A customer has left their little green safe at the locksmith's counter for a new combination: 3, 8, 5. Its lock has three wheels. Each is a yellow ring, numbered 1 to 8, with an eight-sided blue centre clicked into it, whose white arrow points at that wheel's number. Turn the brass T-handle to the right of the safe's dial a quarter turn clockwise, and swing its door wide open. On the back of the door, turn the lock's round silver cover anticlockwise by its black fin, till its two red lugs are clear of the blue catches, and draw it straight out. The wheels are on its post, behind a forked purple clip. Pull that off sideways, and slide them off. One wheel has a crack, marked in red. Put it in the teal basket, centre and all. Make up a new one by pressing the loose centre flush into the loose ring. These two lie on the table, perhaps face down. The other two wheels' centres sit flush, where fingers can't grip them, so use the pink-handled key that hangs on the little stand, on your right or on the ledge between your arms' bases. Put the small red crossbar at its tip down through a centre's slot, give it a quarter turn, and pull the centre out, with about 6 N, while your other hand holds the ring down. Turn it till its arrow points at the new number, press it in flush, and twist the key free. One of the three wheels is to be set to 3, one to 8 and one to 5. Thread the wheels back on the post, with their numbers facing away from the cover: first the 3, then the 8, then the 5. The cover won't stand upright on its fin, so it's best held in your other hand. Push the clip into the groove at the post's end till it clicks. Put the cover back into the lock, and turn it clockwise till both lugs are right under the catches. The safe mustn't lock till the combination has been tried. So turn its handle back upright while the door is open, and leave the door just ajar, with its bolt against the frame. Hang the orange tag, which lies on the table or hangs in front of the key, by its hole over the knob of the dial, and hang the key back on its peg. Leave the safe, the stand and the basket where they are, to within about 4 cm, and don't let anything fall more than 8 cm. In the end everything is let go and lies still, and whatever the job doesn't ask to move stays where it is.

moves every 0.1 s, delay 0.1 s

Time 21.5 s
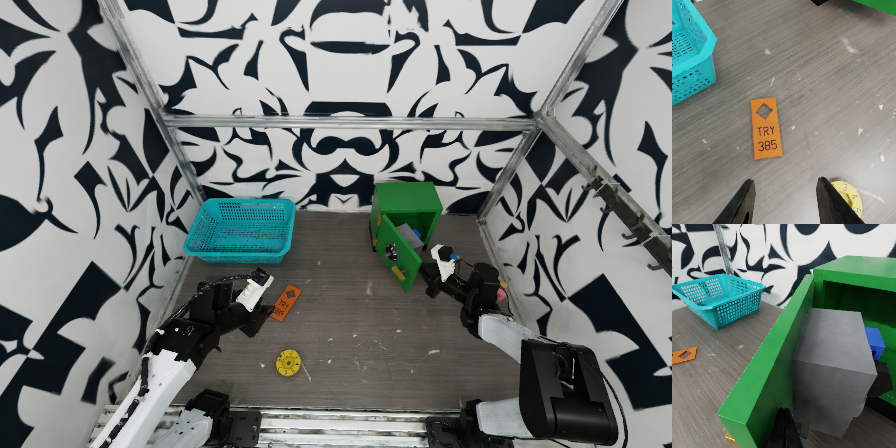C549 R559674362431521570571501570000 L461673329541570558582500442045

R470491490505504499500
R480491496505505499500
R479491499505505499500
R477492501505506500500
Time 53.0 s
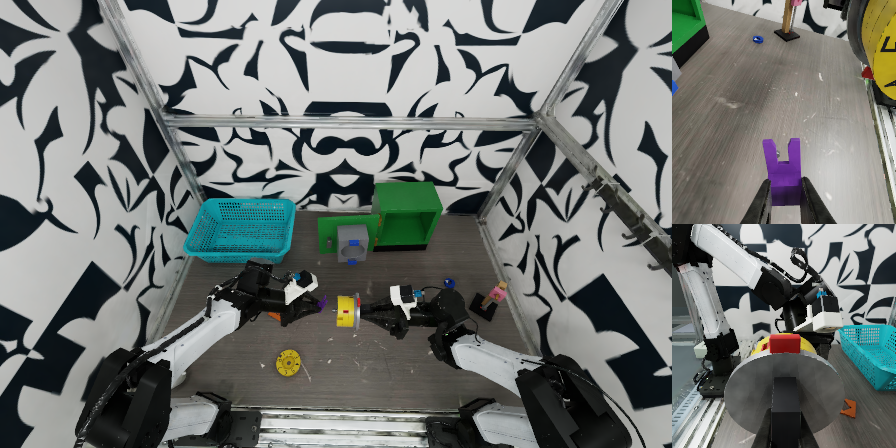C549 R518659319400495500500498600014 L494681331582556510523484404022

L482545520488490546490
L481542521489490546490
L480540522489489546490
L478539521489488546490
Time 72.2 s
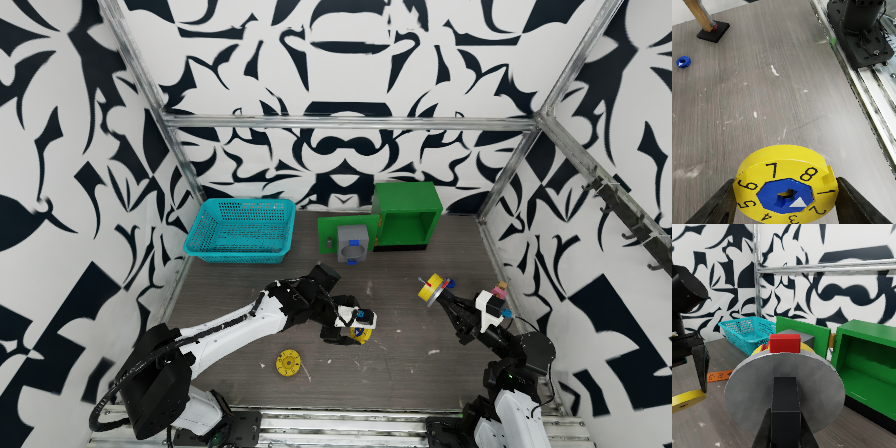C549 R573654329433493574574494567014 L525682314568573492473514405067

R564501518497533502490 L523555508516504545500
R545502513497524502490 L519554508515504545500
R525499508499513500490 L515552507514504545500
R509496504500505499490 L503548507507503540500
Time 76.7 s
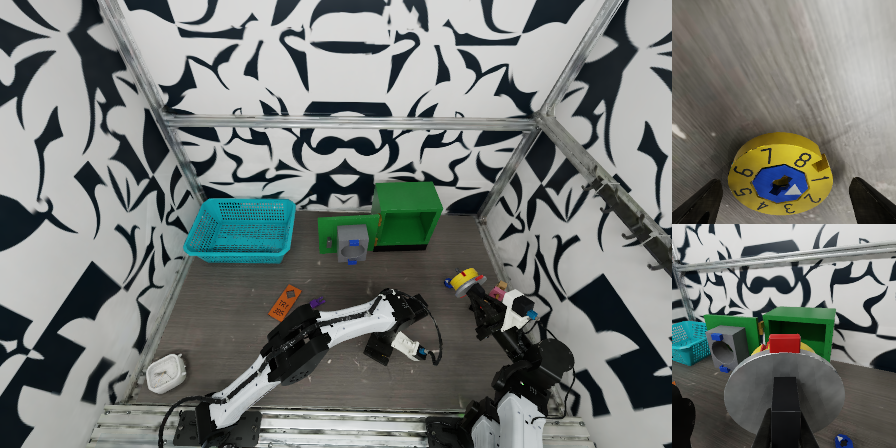C549 R589657333458496591591500542014 L538713317500600499455499411089

R500490500503500497490 L482454498497497487500
R500491501503500497490 L469447497494494475500
R500492501502500498490 L470437500494492462500
R481492497502491498490 L473435501494491453500
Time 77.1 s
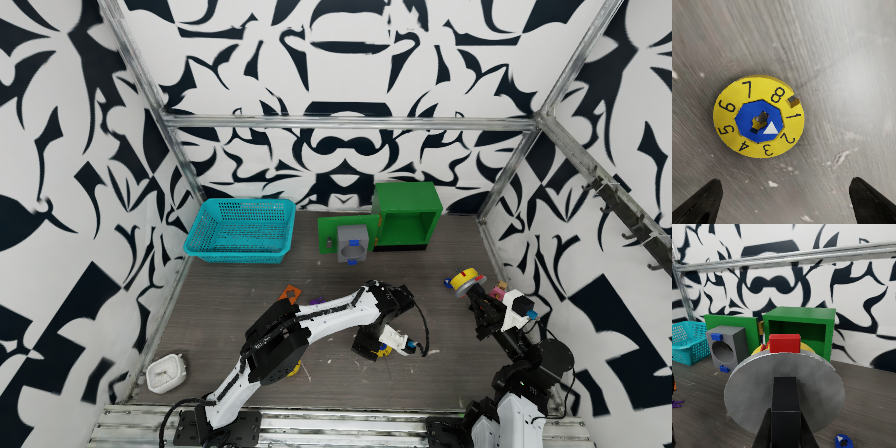C549 R589657333458496591591500542014 L525703316511599493462498407089

R460493492503481498490 L480436501495492448500
R444495488502473498490 L485440500495494447500
R438496485502470498490 L484441498495495447500
R438497484502470499490 L483438497495496447500
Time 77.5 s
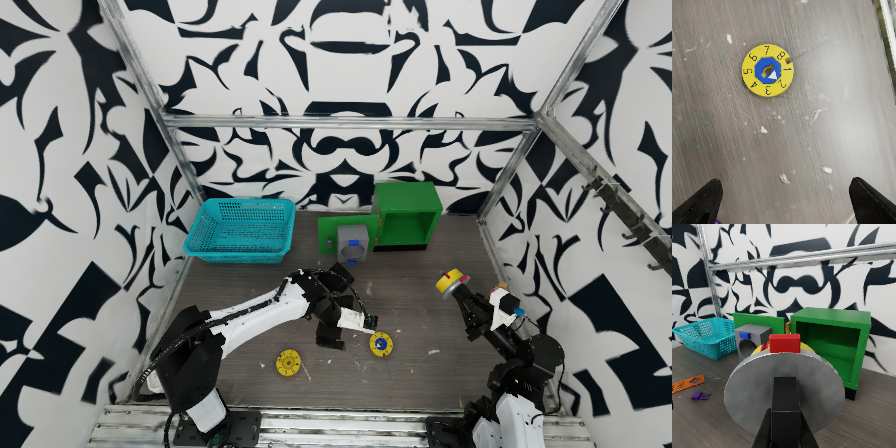C549 R574657331439496579579500562014 L510688318552585492479503402089

R439498484502471499490 L480435496496496447500
R440498484503471499490 L478432495496497446500
R442498485503472499490 L475431493496497447500
R444495487504473500490 L474432492496497447500
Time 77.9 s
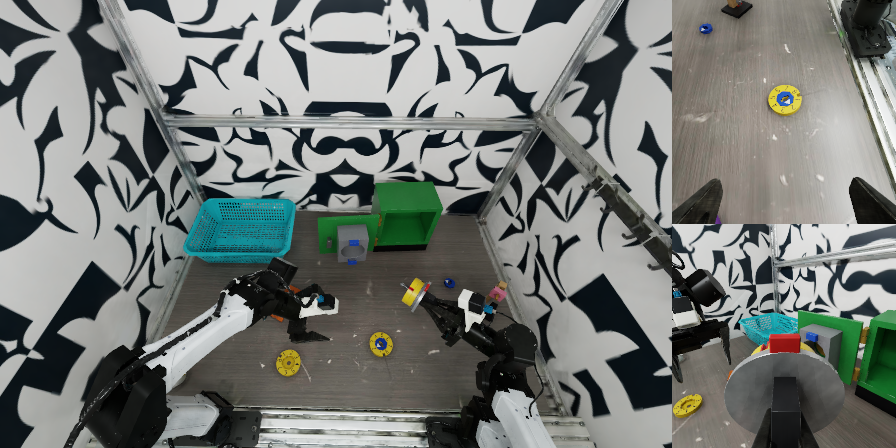C549 R553659325415497553553502585014 L498674320585552498496503400089

R444490488507474500490 L474432490497498447500
R445485490509474501490 L489442489499502458500
R444484490510474501490 L503449489503506470500
R444483489511474502490 L518458490506507481500
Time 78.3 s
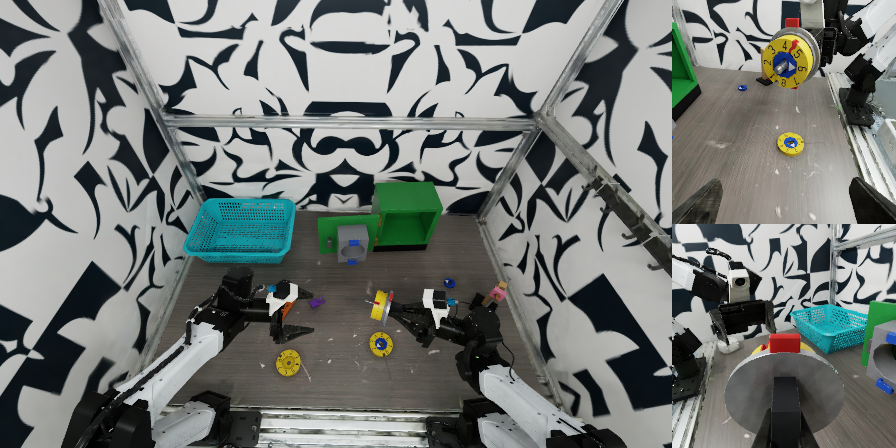C549 R533662321403499524524507597014 L492663320599515505506493400089

R443484488511473503490 L525469491507506488500
R463486491510481503490 L520479491506505493500
R482487495509490503490 L510488496505502496500
R497487496508496503490 L503491498505500497500
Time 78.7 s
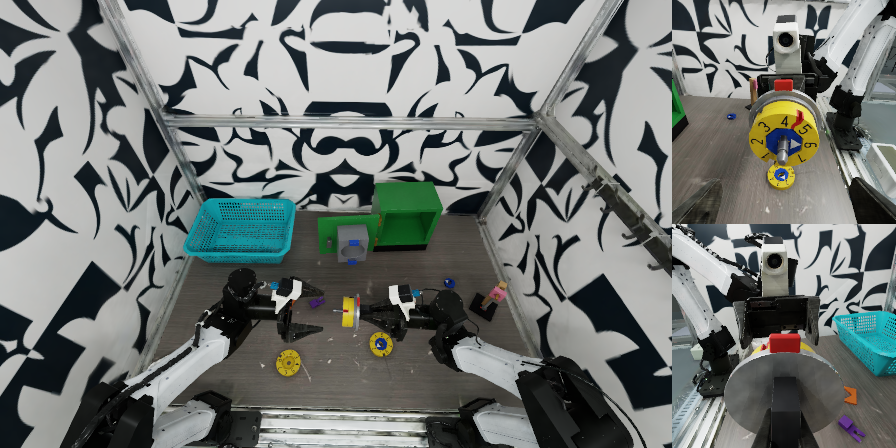C549 R518661319400497502502504600014 L498657318600507499500495400089

R500488498507497503490 L501492498505500497500
R500490498506497502490 L501493498505500497500
R500491498505498502490 L501494497504500498500
R499493499504498501490 L501495496504500498500
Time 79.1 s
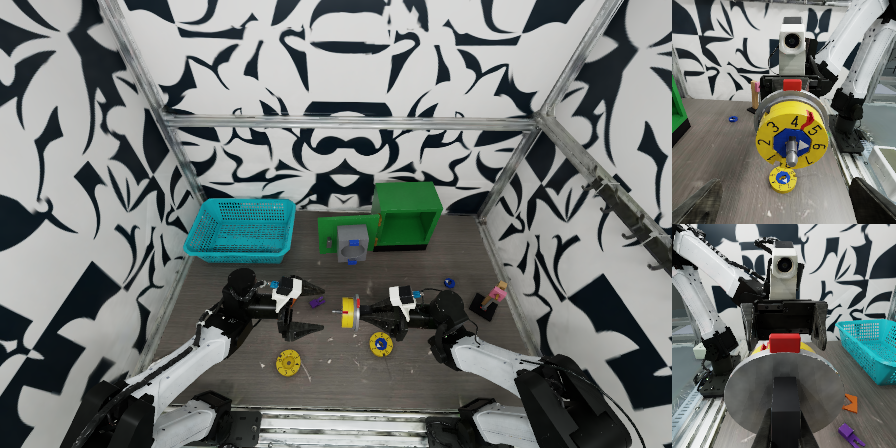C549 R518660319400496501501501600014 L498657319600506500500496400089

R499493499503498501490 L500495496504500498500
R499494500503498501490 L500495496504500498500
R499494500503498501490 L500495495504501498500
R499494500503498501490 L501496495504501498500
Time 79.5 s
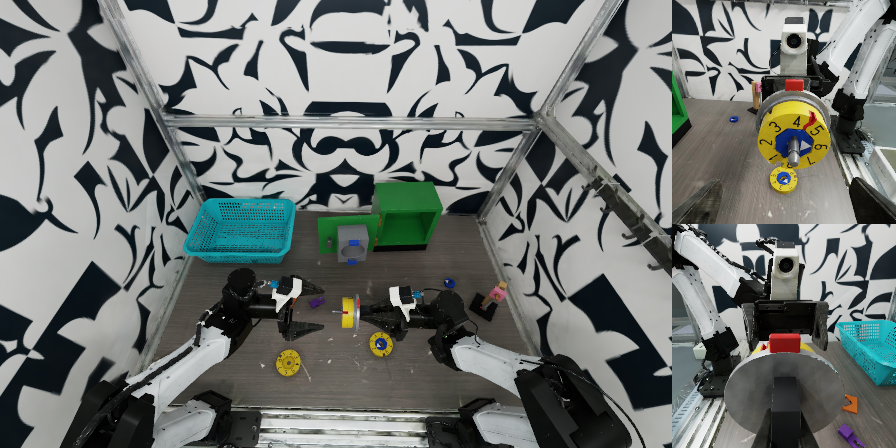C549 R518660319400496501501501600014 L498657319600506500501495400089

R499494500503498501490 L501496495504501498500
R499494500503498501490 L500496495504501498500
R499494500503499501490 L500496495504501498500
R499494500503499501490 L500496495504501499500
R499494500503499501490 L501496495504501499500
R500494500 L501496495504501499500
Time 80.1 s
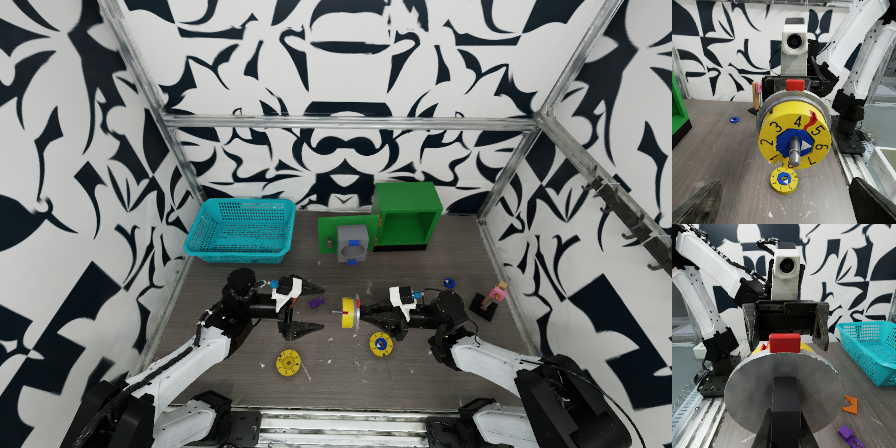C549 R518660318400496501501500600014 L498657319600506500501495400089

R500494500 L500496495504501498500
R499494500 L500495495504501498500
R499495500 L501495495504501498500
R499495500 L501496495504501498500
R500495500 L500496495504501498500
R500495500 L500496495504501498500
R499495500 L501496495504501498500
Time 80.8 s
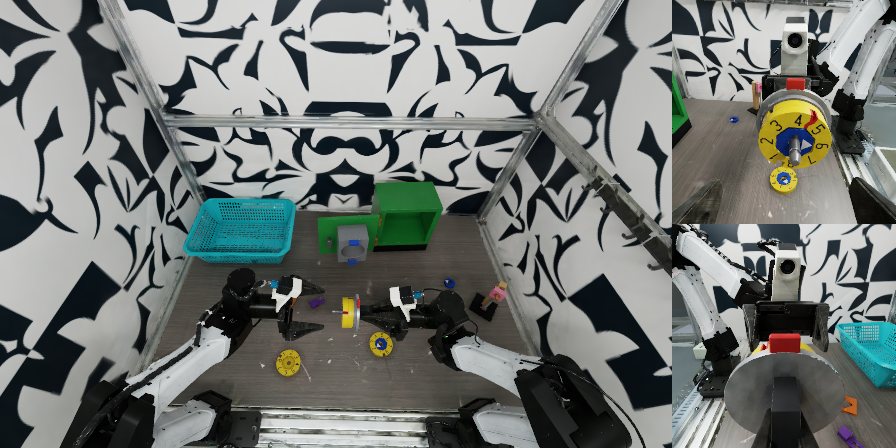C549 R518660318400495501501500600014 L498656319600506500501496400089

R499495500 L501496495504501498500
R499495500 L500496495504501499500
R500495500 L500497495504501499500
R500495500 L500497495504501499500
R499496500 L501496495504501498500
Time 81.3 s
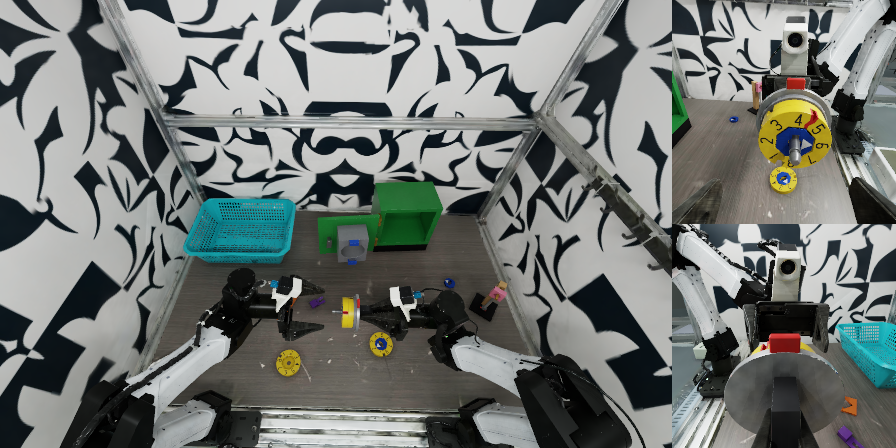C549 R518659318400495501501500600014 L498656319600506500501495400089

R500496500 L501496495504501498500
R500496500 L500496495504501498500
R499496500 L500496495504501498500
R499496500 L500496495504501499500
R500496500 L501496495504501499500
R500496501 L501497495504501499500
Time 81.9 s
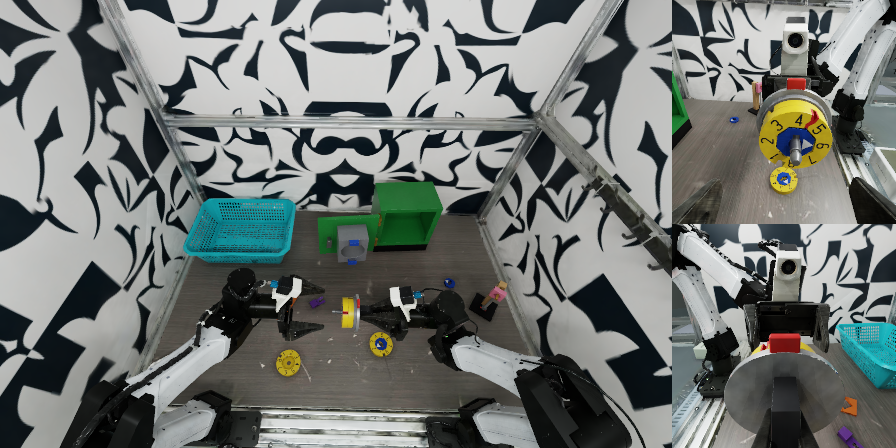C549 R518659318400495501501500600014 L498656319600506500501495400089

R500496501 L500496495504501498500
R499496500 L500496495504501498500
R500496500 L506495495504501498500
R500496500 L513494494504501498500
R500496500 L518494493504501498500
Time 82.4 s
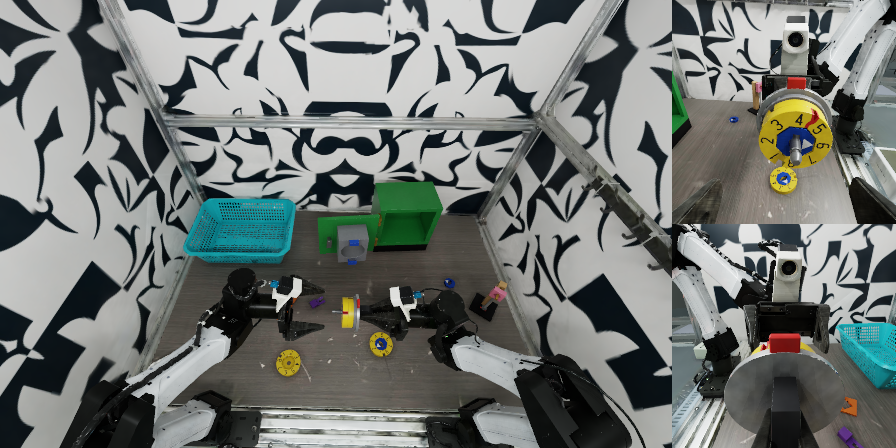C549 R518659318400495501501499600014 L499657318600506500500495400089

R500496500 L519493494505500498500
R500496500 L512491497505499498500
R500497500 L506490499505498498500
R500497500 L506489500505499497500
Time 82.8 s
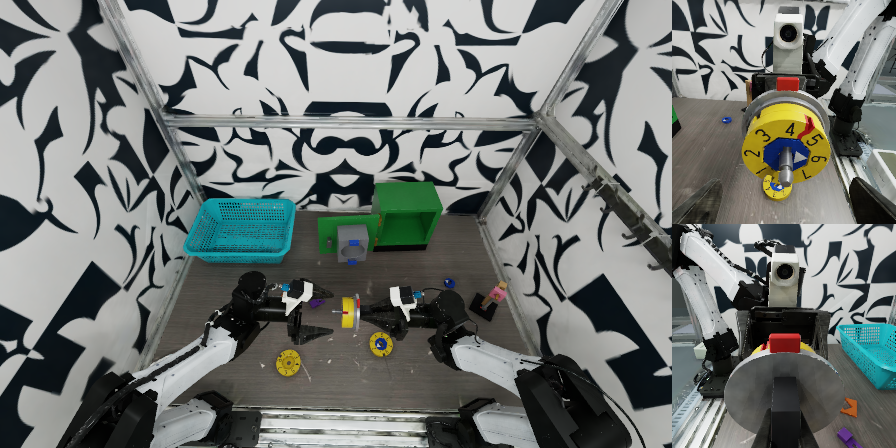C549 R518659318400495500500499600014 L503658317600507499500494400089

L508489499505499497500
L511489498506500497500
L511488499506500497500
L511487500506500496500
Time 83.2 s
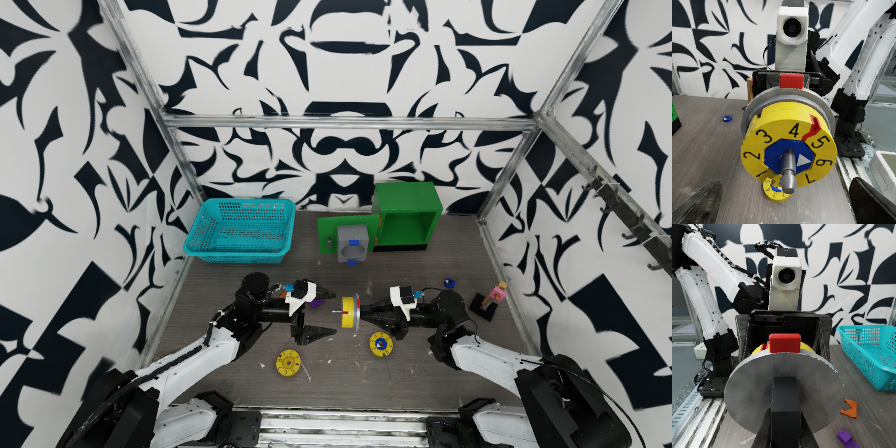C549 R518659318400495500500499600014 L506659317600508499500493400089

L511485500507500496500
L509484500507500496500
L509483500507500496500
L509483500507500495500
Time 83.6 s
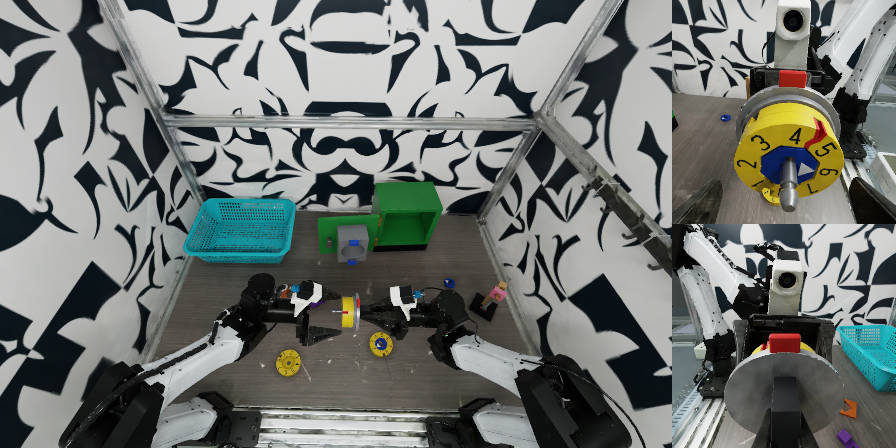C549 R518659318400495500500498600014 L508659317600509500500493400089

L508485499507500496500
L506484499507500496500
L504483499507500495500
L503483499507500495500
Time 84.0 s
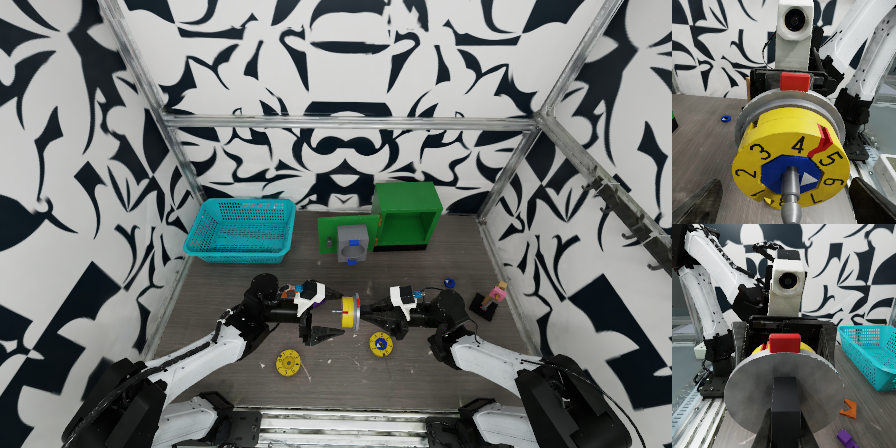C549 R518658318400495500500498600014 L509659317600509500501493400089

L503484498506501495500
L503485498506501496500
L503486497506501496500
L502485497506501496500
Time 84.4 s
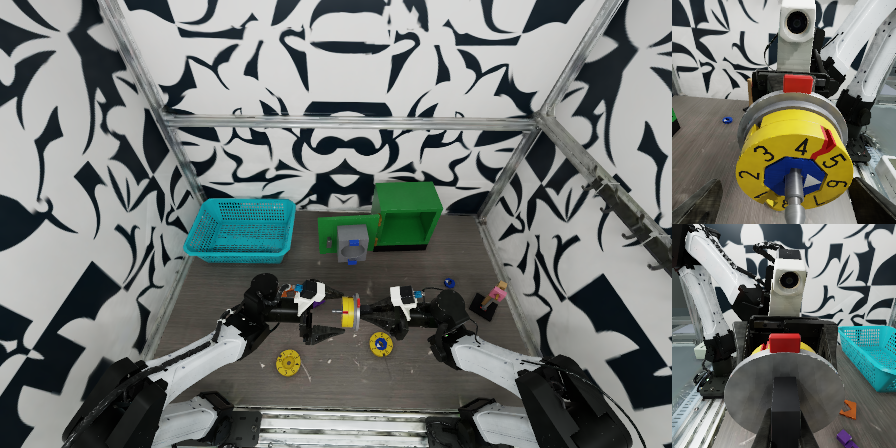C549 R518658318400495500500498600014 L509659317600508500501494400089

L502485497506501496500
L502485497506501496500
L502485497506501496500
L502485497506501496500
L502486498506501496500
L501488498505501497500
L501490499504500498500
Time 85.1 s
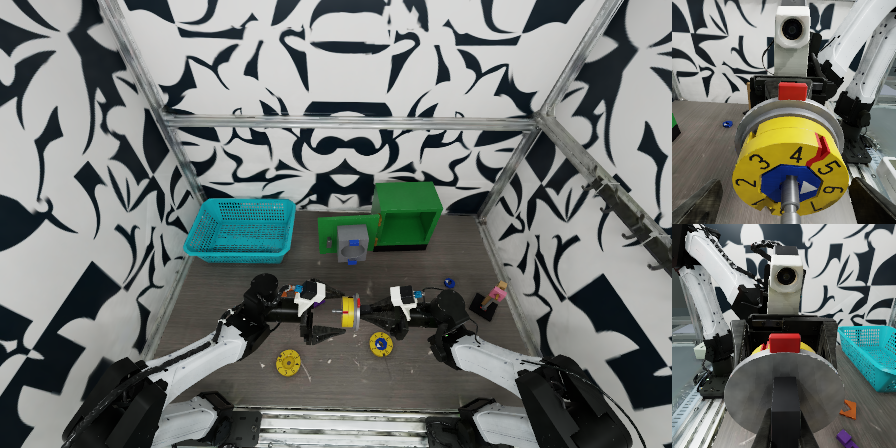C549 R518658318400495500500498600014 L510657317600506500500497400089

L500492499
L500493498
L500495499
L500495499
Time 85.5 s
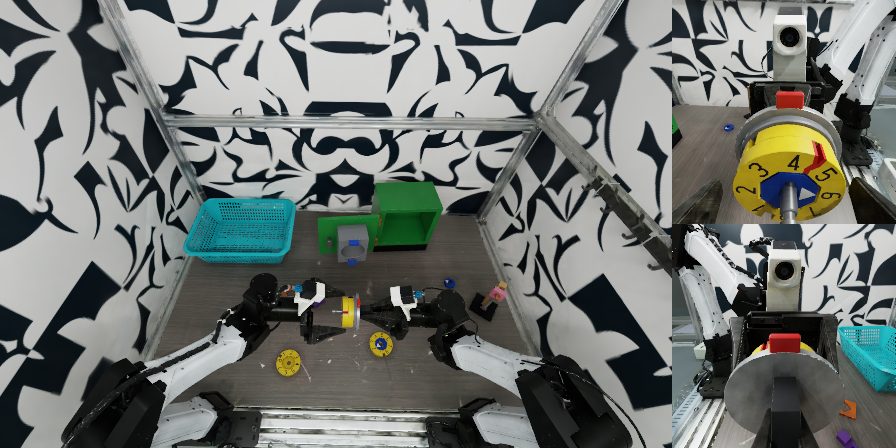C549 R518658318400495500500498600014 L510656317600506500500498400089

L500496499
L500496499
L500496499
L500496499
L500496499
L500496499
L500497500
hold
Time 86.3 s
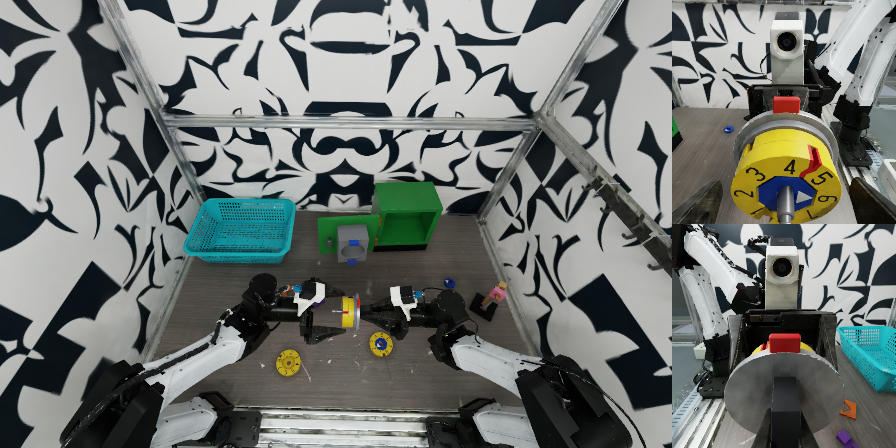C549 R518658318400495500500498600014 L510655317600505500500499400089

hold
hold
hold
L500501500500500500473
L500501500500500500473
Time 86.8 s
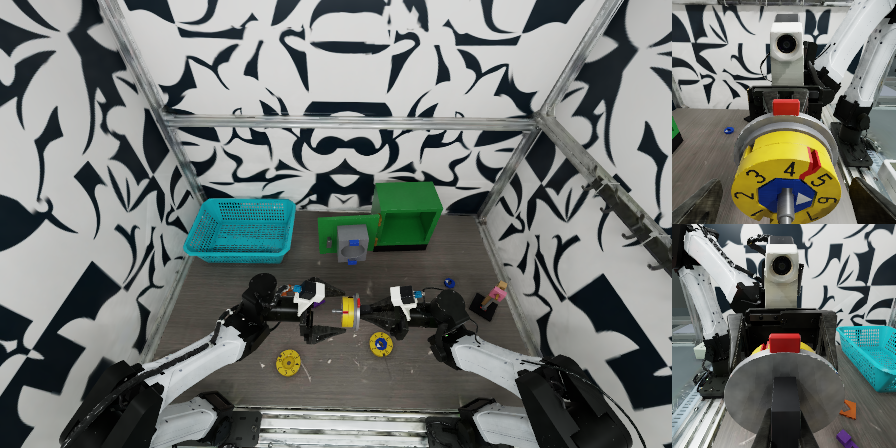C549 R518658318400495500500498600014 L510655317600505500500499400077

L500501500500500500486
hold
hold
hold
L500501500500500500506
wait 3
R515502501 L484500500
R531503501 L468499499
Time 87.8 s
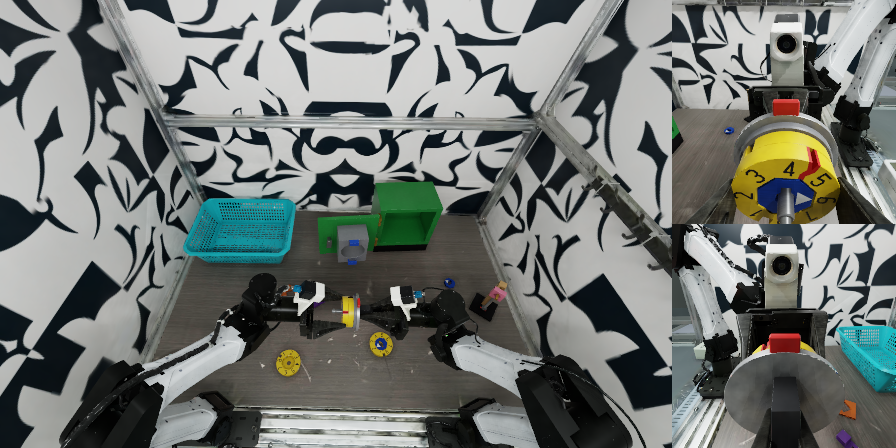C549 R519658319400495500500498600014 L510655317600505500500499400067

R528503499 L471499498
R515506493497498499490 L483504492498503501500
R502507489496496499490 L496509489496506501500
R500509491495496499490 L498512491495505502500
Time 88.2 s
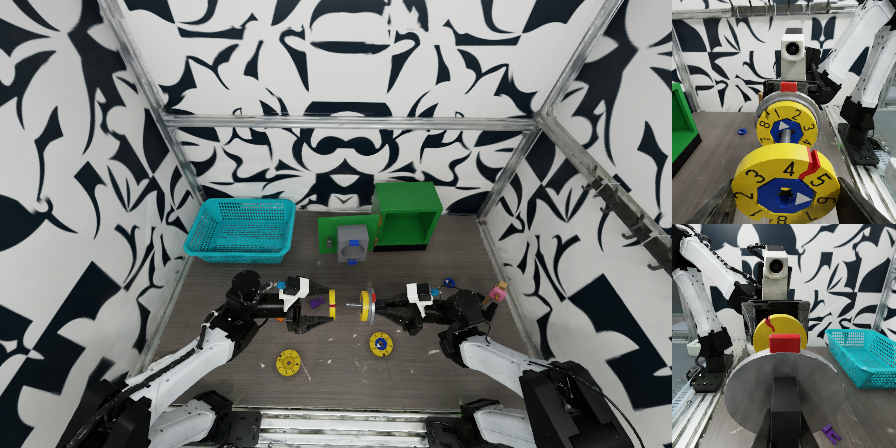C549 R526656321400494502502493600014 L503652319600503503503502400067

R499510493494498499490 L498511493496503502500
R499511495493498499490 L499511494496503502500
R499512496492499498490 L498510495496502502500
R499512496492499498490 L498510496496502502500
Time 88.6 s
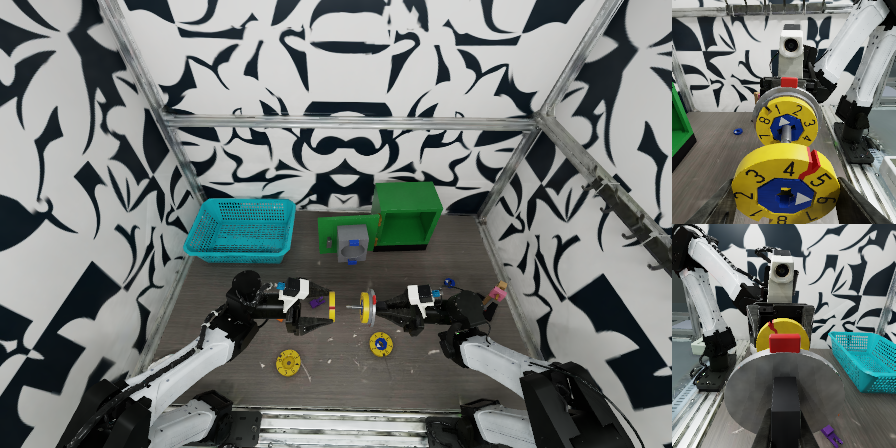C549 R526655320400493500501491600014 L503652318600503502502502400067

R499513497492499498490 L498510496496502502500
R499513497493499498490 L498510496496502502500
R499512497493499498490 L499509496497502501500
R499512497493500498490 L499509495497502501500
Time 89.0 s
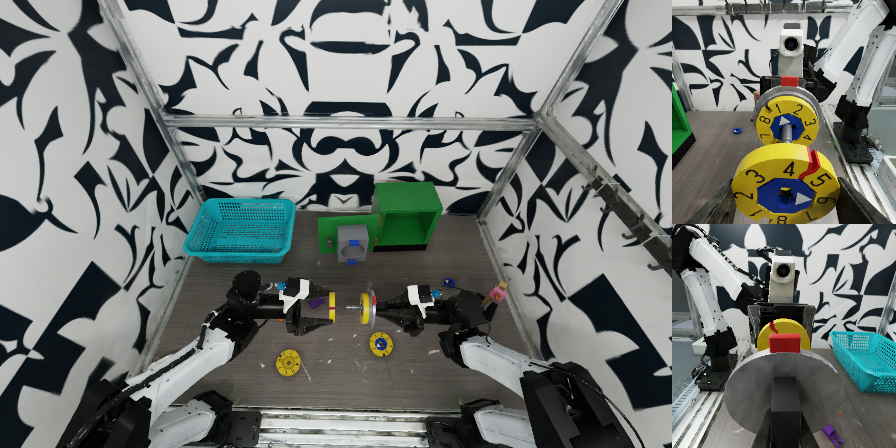C549 R526656320400494500501492600014 L503653318600503502502501400067

R499512497492500499490 L498509496497502501500
R499512497493500499490 L498509496497502501500
R499512497493500499490 L498508496497502501500
R499513498493500498490 L499508496497502501500
